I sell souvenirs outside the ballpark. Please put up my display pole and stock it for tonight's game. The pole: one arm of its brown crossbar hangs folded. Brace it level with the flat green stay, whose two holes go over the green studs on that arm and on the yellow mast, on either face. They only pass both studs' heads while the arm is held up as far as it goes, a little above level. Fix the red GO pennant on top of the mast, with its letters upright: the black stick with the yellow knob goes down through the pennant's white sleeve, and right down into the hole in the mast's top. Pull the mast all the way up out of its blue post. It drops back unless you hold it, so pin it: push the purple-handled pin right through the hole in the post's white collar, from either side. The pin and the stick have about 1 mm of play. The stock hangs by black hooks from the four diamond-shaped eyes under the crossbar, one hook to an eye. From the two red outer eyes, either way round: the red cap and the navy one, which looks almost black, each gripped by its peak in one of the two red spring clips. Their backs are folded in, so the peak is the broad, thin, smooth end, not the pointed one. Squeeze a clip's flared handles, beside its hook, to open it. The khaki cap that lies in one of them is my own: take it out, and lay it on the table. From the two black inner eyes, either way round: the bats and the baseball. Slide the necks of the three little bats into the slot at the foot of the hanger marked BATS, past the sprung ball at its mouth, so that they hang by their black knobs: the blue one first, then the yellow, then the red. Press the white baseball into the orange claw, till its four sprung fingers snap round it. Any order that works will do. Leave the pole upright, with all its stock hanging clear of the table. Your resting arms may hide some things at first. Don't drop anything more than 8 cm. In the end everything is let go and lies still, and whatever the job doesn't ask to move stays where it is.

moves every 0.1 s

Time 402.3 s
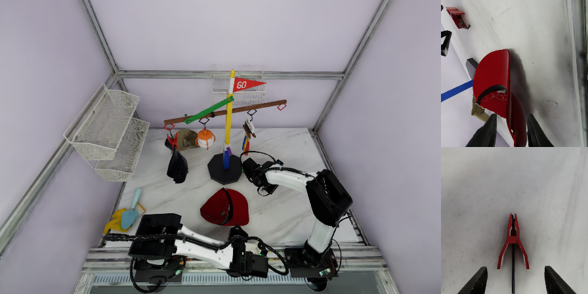C551 R565710366543581540568500427061 L519705308512568572472572436034

R499522512503500503500 L516516518500504495500
R500519514503499503500 L517516518500504496500
R504519513502499502500 L512519519500503498500
R505519512 L508522520
R503513509500499501500 L508519511499503501500
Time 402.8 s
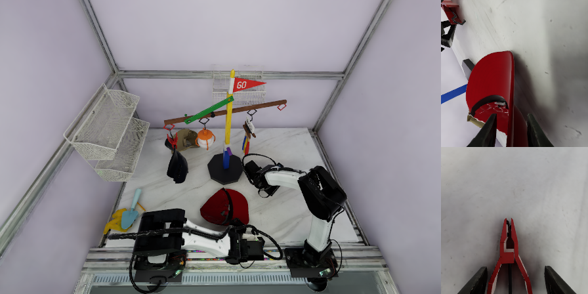C551 R569719368544581539567500426061 L519711317512567573474573437034

R501508508 L507514506498503501500
R498504506 L510506501498503500500
R496502505 L510501499498503499500
R496501504500498502491 L510501497498503499491
R496501503500498502491 L509501497498503499491
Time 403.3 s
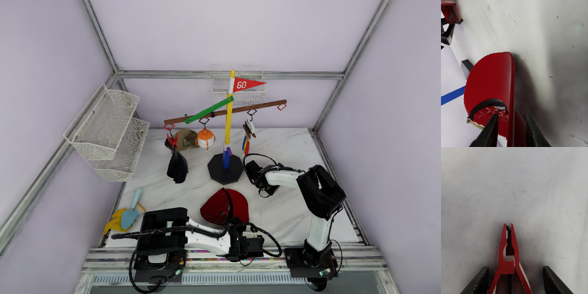C551 R570720369544581539567500426055 L519712318512567573474573437028

R496501503500498502482 L509501497498503499482
R496501503500499502482 L509501497498503499483
R496501502500499502482 L509501497498503499487
R497501501500499501482 L509501497498503499491
R497501501499499501482 L509501497498502499495
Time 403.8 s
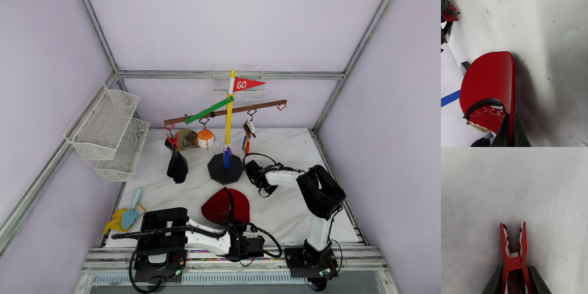C551 R569720370543581540568501427027 L520712318513568572473573437004

R498501500499500501484 L507500498
R498501500499500501486 L505500499
R498501500499500501487 L503500499
R498501500499500501491
R498501500499500501491
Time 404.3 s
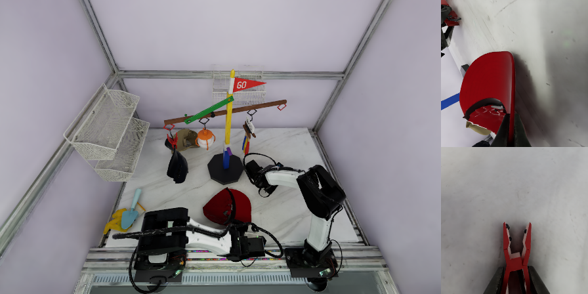C551 R569720370543581540568500427026 L522712318515568571473572436004

R498495500499500501491 L498498500500500502497
R498489500 L496495500500500503497
R500479498499500500490 L492479500500500505497
R503469496499500498490 L489464500500500506497
R504469497 L492460500501500503497
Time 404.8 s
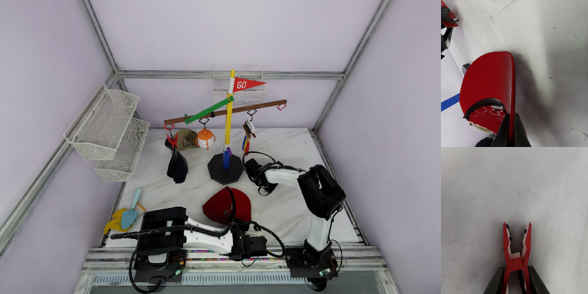C551 R568718370542582537568498427026 L522708317512570571470571436004

R503470499503500499490 L494462500
R502475501504500500490 L494473501501500500497
R501479502504500500490 L493481501501499500497
R501480503504500501490 L495483501
R500479504505500501490 L498482500
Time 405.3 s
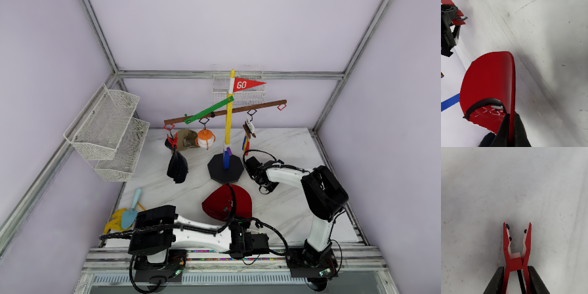C551 R569715369543583537568497427026 L521701318512570571469570436004

R500479504505500501490 L500480501501500496497
R500479504506500501490 L499480501501500496497
R500479505506500501490 L498482501501499496497
R500480504505500501490 L498485500501499497497
R500481504505500501490 L498488501
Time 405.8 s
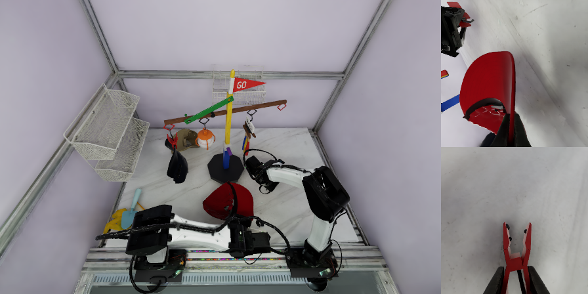C551 R568714369542583537568498427026 L522698318513569571471571436004

R501482504505500500490 L497489501
R501482504505500500490 L497490501
R501482504505500500490 L498489500
R501484504505500500490 L499490501501500497497
R501489503504500499490 L499493501
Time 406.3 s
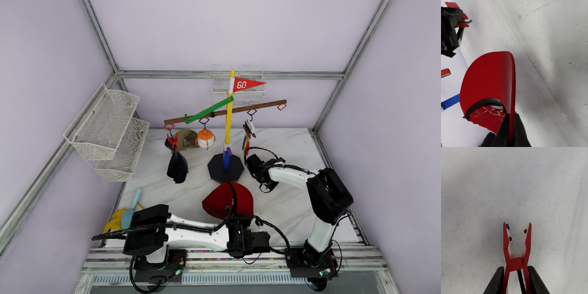C551 R568710370540582540568502427026 L522695318514569571472571436004

R502496502 L499497501
R502499501
R502500501 L499502501
L499502501
L499502501
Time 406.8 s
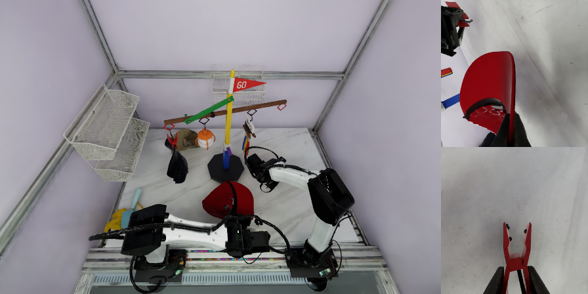C551 R569709370542581541568502427026 L522695318515569571473572436004

hold
L499502501
L499502501
R500502499 L499502501
R500502499
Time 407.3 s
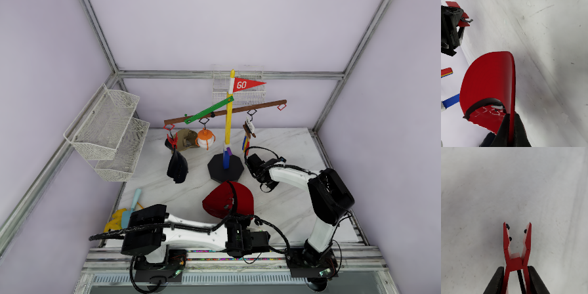C551 R569709371542581541568502427026 L522695318515569571473572436004

hold
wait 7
R504487501498497497490 L503497501498502496497
R507472503497493493490 L506494502495503492497
R509458505496489490490 L509490503493505487497
R508462505498491492490 L510489502493504487497
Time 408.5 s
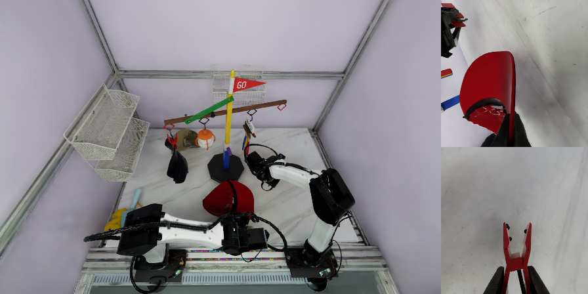C551 R569703371544580541573495431026 L522694319520569570475572435004

R508457505498489491490 L509486502491505485497
R507454505498487489490 L509485502490507484497
R505451507498486489490 L506483503489507482497
R505446509499485489490 L508479503489508480497
R505444508498484488490 L511477502488508479497
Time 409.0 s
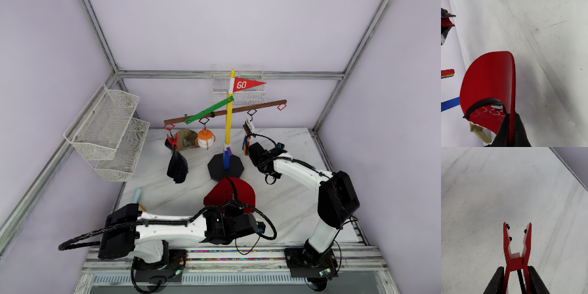C551 R570689375547576545581483444026 L520689322534570563485570430004

R506447507498484488490 L513479501488509480497
R503446504498482488490 L513477501488509479497
R500446500498481487490 L513476500488510477497
R498451498499483489490 L513477499489510478497
R499449495500481488490 L514472500489511475497
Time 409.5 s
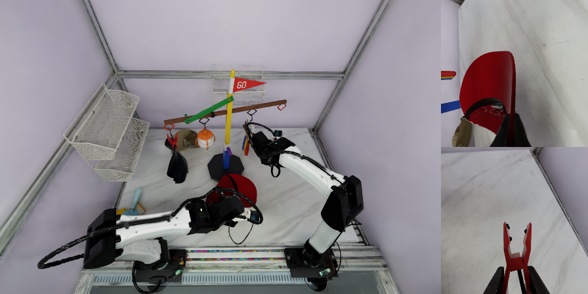C551 R570672377547571552588470462026 L519684326550569553496562422004

R498448490500479486490 L515468501488512473497
R498446485501476485490 L514463503486511470497
R499444481502476484490 L514458502486511468497
R500452474501476483490 L515456501486513467497
R501462468500477481490 L515456499486513466497
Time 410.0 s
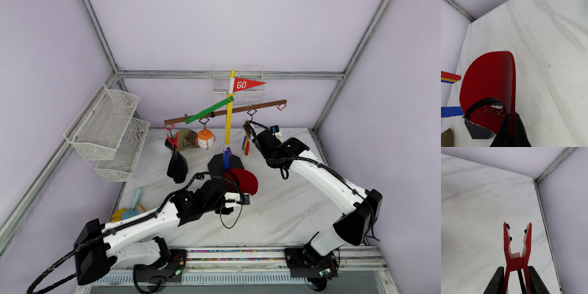C551 R569655371543564564588453488026 L518676333569560542510549413004

R500469463500477481490 L511460503487511466497
R501474460500478480490 L508462506488510467497
R502481471500485485490 L508467502492509473497
R502481473501485486490 L512466495497510480497
R501483473500484485490 L514467489501511486497
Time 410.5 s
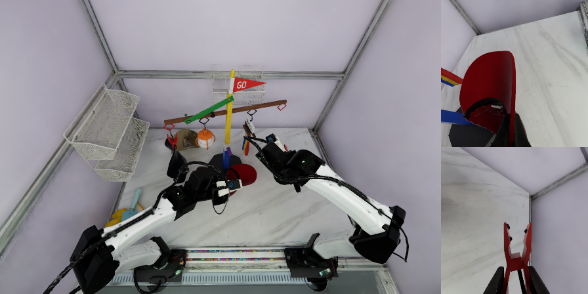C551 R567646358537556574576436510026 L517671337581547535519534408004

R498483469500480483490 L513470489502510489497
R499481469500479483490 L511472491503508491497
R500484474500479482490 L510472493503507491497
R499487477499480481490 L510472494503507491497
R498491482498480480490 L510472494503507491497
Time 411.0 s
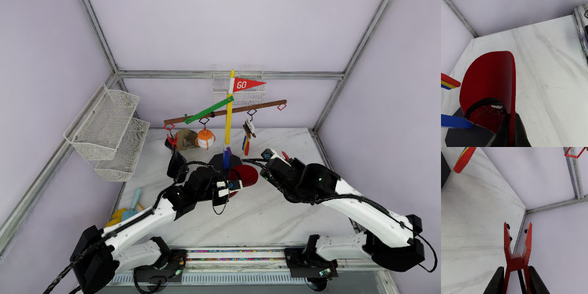C551 R564641347527550582555422530026 L518671336583546532518533407004

R496493486497480480490 L510472494503507491497
R494496490496479482490 L509475495503506492497
R490497493496478485490 L506481496503504493497
R489499494496478485490 L503488497502502496497
R487500494495477485490 L501495499
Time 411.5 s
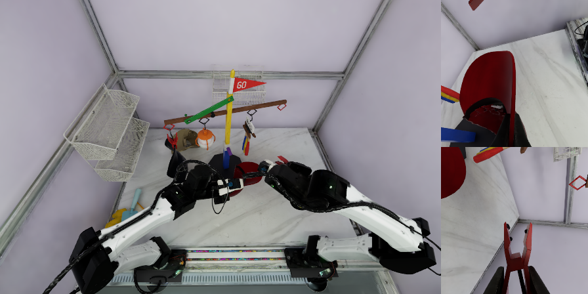C551 R563639344519549585524414544026 L520664335587539529515535408004

R487501494494477484490
R487502494494477484490
R488503494494477484490
R488503493494477484490
R490502495494478485490
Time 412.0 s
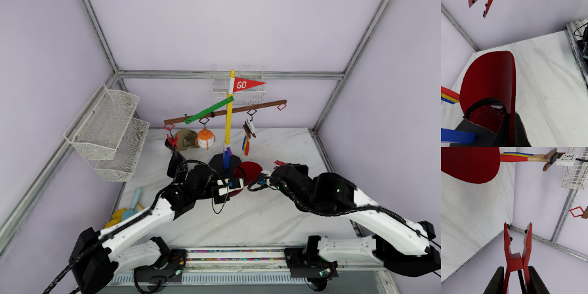C551 R562640343512551585490415552026 L520664335588538529515535408004

R492502496494479485490
R492498496495479486490
R491494495495479488490
R489495496495480488490
R488495497495481489490
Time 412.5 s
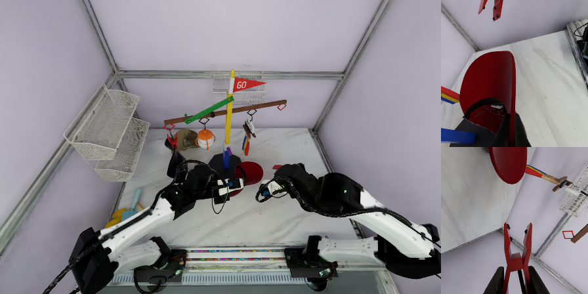C551 R560640341505555583460425552026 L520664335588538529515535408004

R487500496495482490490
R486505496495485492490
R485507495496487494490
R485508495496488496490
R487507496496491498490
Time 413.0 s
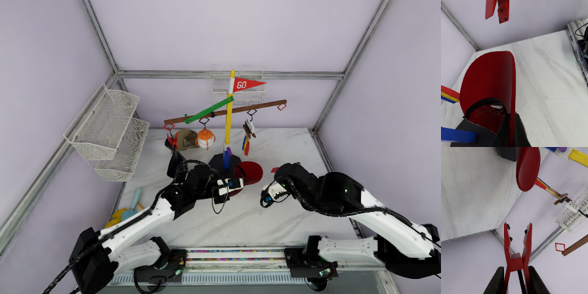C551 R559641340502558582444433549026 L520664335587539530516535408004

R487508497497493500490
R486509498497495502490
R485510499498496503490
R486508499498497504490
R487505499499497505490
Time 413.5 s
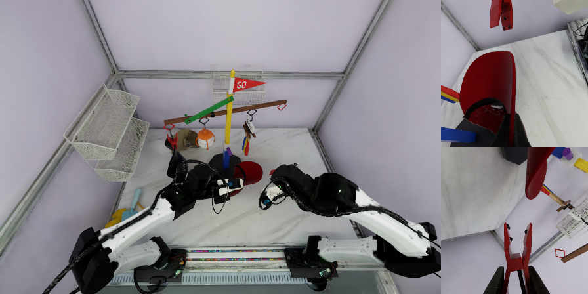C551 R558644340503559581440436549026 L520664335587539530516535408004

R489502499499497505490
R489502498499497505490
R490502498499497505490
R490502498499497505490
R492501498499497505490
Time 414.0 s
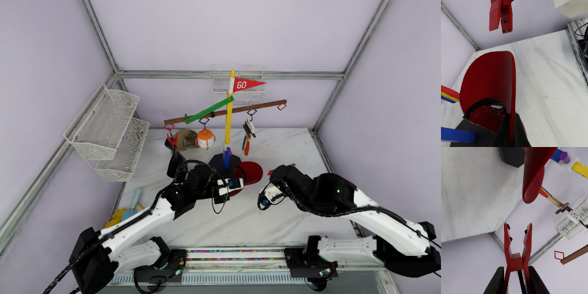C551 R556644340501559581441435548026 L520664335587539529516535408004

R494500498499498504490
R497499499499499503490
hold
hold
R502498500
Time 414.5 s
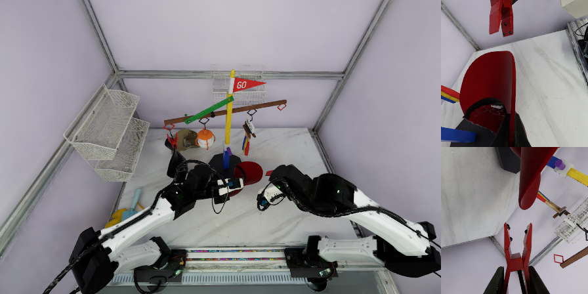C551 R555645340498560580442434548025 L520664335587539529516535408004

R502498500
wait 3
R498500501
R496502502500500501490
R493503502500499502490
R491505502
R490507502
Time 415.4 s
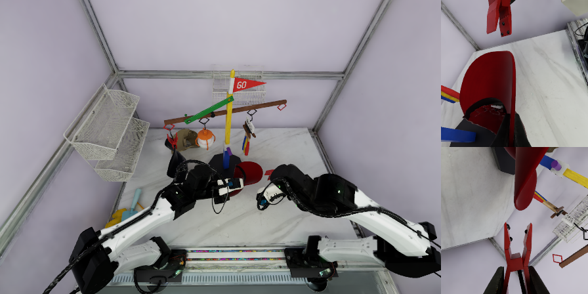C551 R554644340496560580443433547025 L520664335587539529516535408004

R491509502
R490510502499499500490
R489511502
R489511502
R489511502
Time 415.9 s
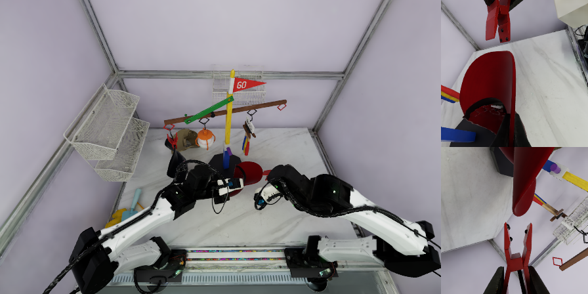C551 R552646341495560580443432547025 L520664335587539529516535408004

R489512502
R490512501
R489512501
R489512501
R489511502
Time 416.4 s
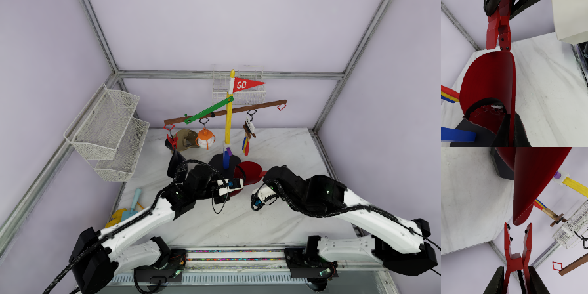C551 R549648341495560580443433547025 L520664335587539529516535408004

R490512502
R490511502
R490511502
R490511501
R491513501
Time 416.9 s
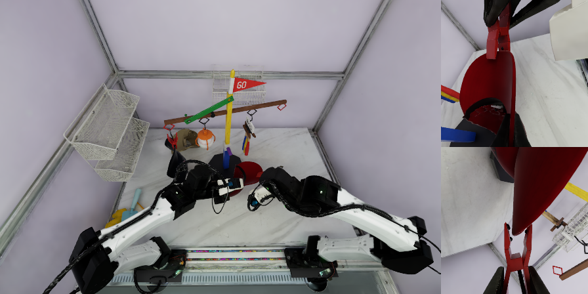C551 R547650342495560580443433547026 L520664335587539529516535408004

R492512501
R494510501
R495507501
R496506501
R496506501
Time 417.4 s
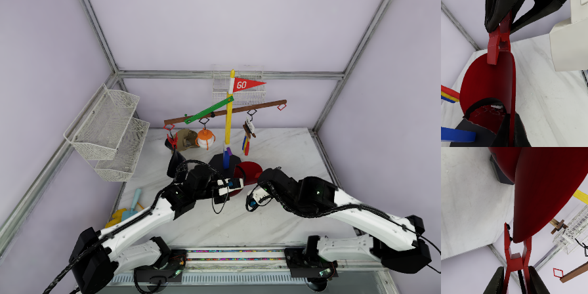C551 R546652342494560580443433547026 L520664335587539529516535408004

R497506500
R498506500
R499503500
hold
hold
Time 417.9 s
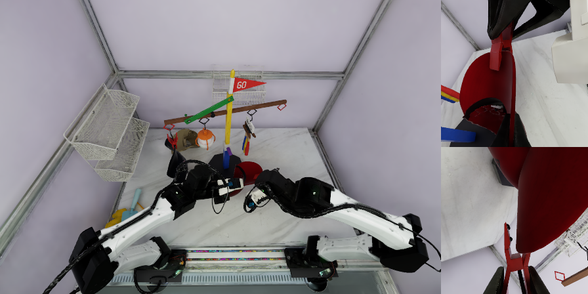C551 R545654342495561579443433547026 L520664335587539529516535408004

R501499501
R501499501
hold
hold
hold
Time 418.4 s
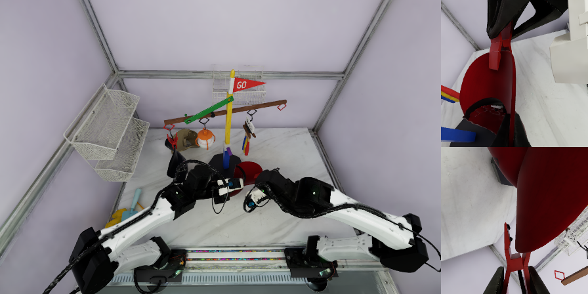C551 R545653342495560580443433547026 L520664335587539529516535408004

R500499500499500499537
R500500500499500499537
R501500500499500499522
R501498500
R502498499
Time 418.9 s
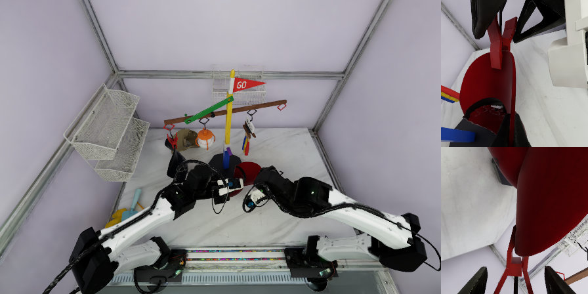C551 R545654342496561579442434548061 L520664335587539529515535407004

R502497499
R511487488500502498500
R521478477501505496500
R516478475501504497500
R511488481500503497500
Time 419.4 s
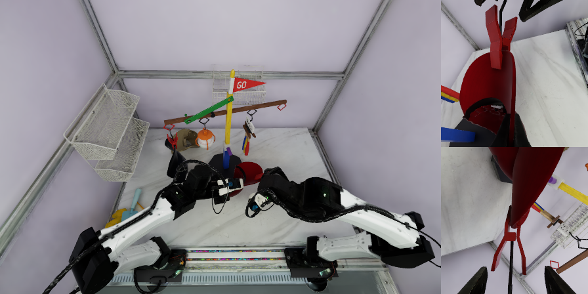C551 R547646336495560580443433547061 L520664335587539529515535407004

R507498488499502497500
R502502491
R500499492500500499500
R498497493500500501500
R498497494
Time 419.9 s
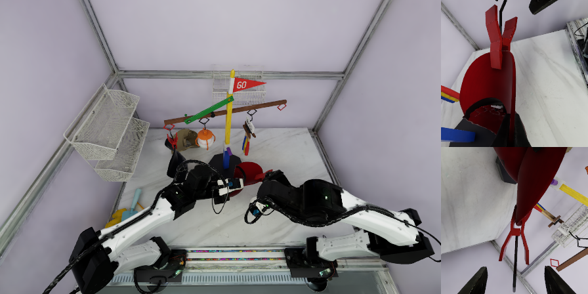C551 R547646333496561579442434548061 L520664335587539529515535407004

R497496494500499501500
R498498496
R500500498
hold
hold
R512488502497498507500 L518485511500496492497
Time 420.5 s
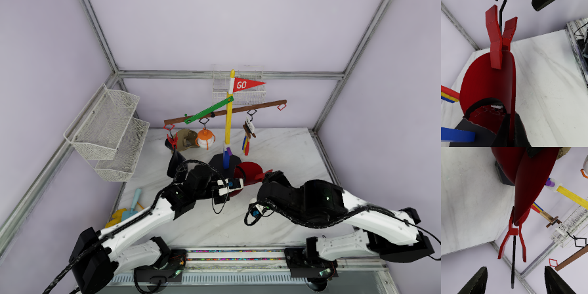C551 R546645332494561579443433548061 L520664335587539529516535407004

R524475504494496515500 L536471523499492485497
R530466506494495519500 L546466528499490481497
R526463504496492521500 L545462529500489479497
R514470503498489518500 L540461528500488478497
R501484503498488512500 L530466523500490481497
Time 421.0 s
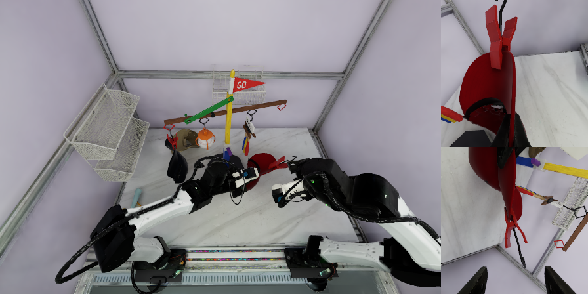C551 R562632335483561577461424551061 L537660344589527536529528408004

R498488509500488510500 L530467522500490481497
R499488515503488511500 L532468522500491481497
R504487522506489512500 L538468523499491480497
R498489517507487510500 L530472519500492482497
R496490520511484510500 L520477525501491481497
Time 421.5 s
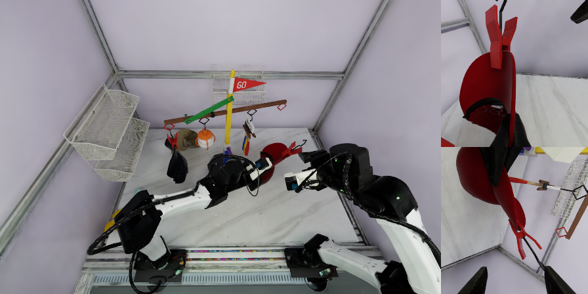C551 R570630342477557579469419550061 L550655351589513544541521411004

R496491527513483511500 L512480532502490479497
R502493533515485511500 L511483537503490479497
R498495536516483511500 L508488537503489479497
R495497536516481511500 L504488536503488479497
R496499536516482511500 L502488534504487478497
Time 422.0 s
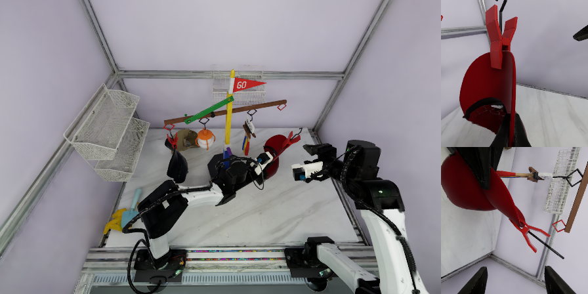C551 R578634354468547582478412542061 L556658362585498553553513416004

R494495528515484508500 L500485526504489481497
R496497528515485507500 L499487527504489482497
R501499530516487508500 L499490529504488481497
R508503534516489508500 L501494533504487480497
R504499526513490506500 L499497526503489485497
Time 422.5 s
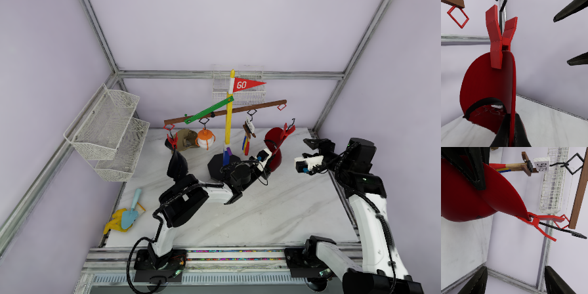C551 R583640367459536584485407533061 L560661372575482563565505424004

R503497526513490507500 L499500525502489486497
R505497527514490509500 L500498526502488484497
R511505532513491511500 L503500531503487482497
R513510535512491512500 L504507529501491488497
R512507534514490511500 L503510527499495495497
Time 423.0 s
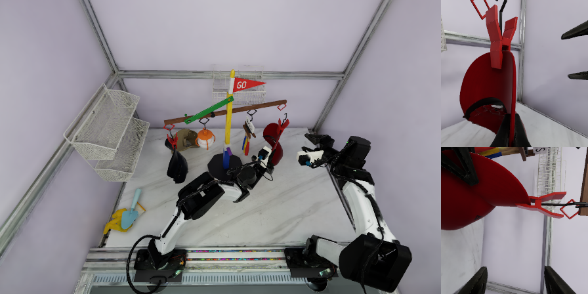C551 R589646381452525584495403525061 L563665382564471572574497433004

R511502532515490510500 L503506525498499499497
R509501527514491508500 L500499518
R507501521512493506500 L499502511499500500497
R505502515510494505500 L501508504
R504502511508494504500 L502509501
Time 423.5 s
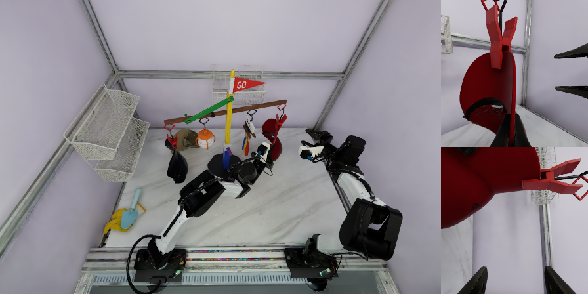C551 R595651392447512584504401516061 L562663387561469573576496435004

R503503508506495503500 L502509501499502502497
R503504505505495502500 L502508500
R502503503504496502500 L502508500
R502503502504496502500 L501508501
R501503501503496501500 L501508501
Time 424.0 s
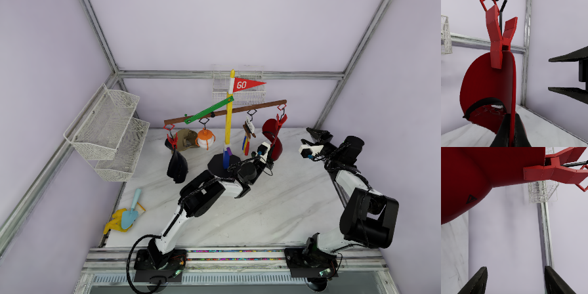C551 R597653396446508583506401513061 L563663387562469572575496434004

R499501502502497501500 L501508501
R498499503 L501508501
R498497504 L500508501
R498496503 L500508502
R499496502 L500507501
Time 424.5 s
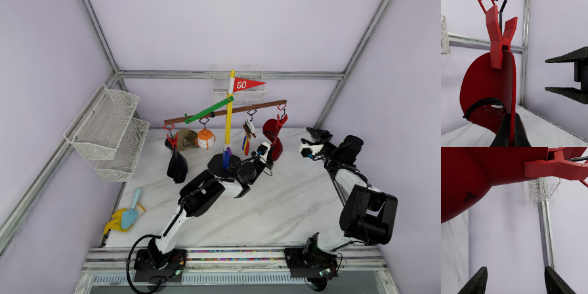C551 R597653397445508583507401514061 L563663387563469572574496433004

R499497500 L500507501
R498497500 L500505500
R498497500 L500503500
R498497500
R498497500
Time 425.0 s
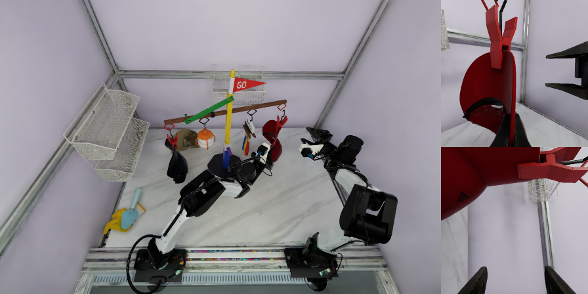C551 R597653398445507583507401513061 L563665387563470572574496433004

R498497499
R498497499
R499499499
hold
hold
